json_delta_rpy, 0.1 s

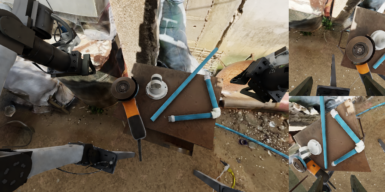R 338 -164 222, 22 35 -91, -40 -82 -41, 45. L 281 350 249, 27 -1 -96, 19 -98 7, 86. Camera 94 23 615, 35 21 -91, 25 -96 -13

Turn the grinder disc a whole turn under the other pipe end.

{"done": true}
